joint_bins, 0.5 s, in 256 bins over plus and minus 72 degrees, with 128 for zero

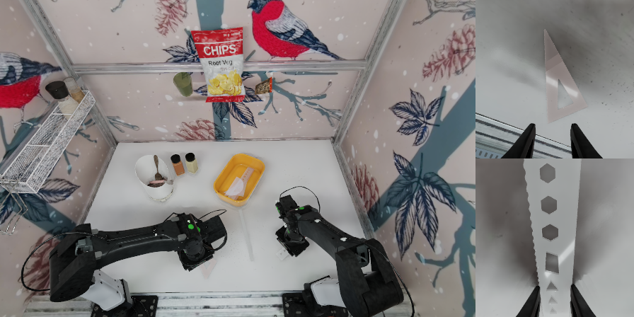R joints 18 76 38 -50 1 72, 180 -248 18, 1 0 -100, -81 -59 -1, 30. L joints -63 91 59 -57 -1 -92, 128 69 61, 1 -1 -100, 49 -87 2, 35. Camera -130 -65 892, 65 0 -76, -1 -100 -1

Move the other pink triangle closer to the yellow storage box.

128 123 148 104 128 128 0 128 128 128 128 128 128 103
